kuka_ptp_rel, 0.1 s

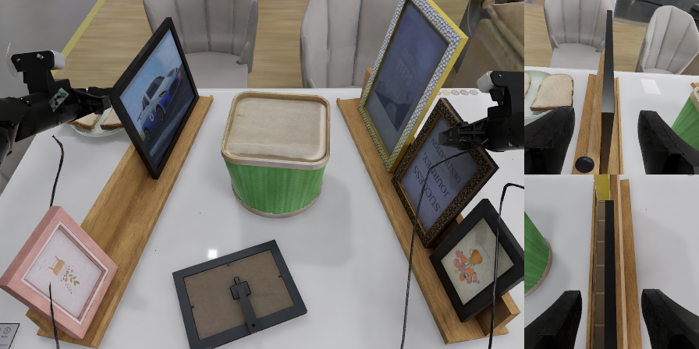R joints -16 109 -101 32 52 -34, 516 -349 222, 65 22 -72, 15 -98 -16, 48. L joints 12 116 -104 -58 32 55, 591 314 269, 88 -27 -40, -22 -96 16, 49. Camera 3 6 706, 67 1 -75, 0 -100 -1

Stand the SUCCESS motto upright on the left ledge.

R: GRIP(5.0)
L: GRIP(49.9)
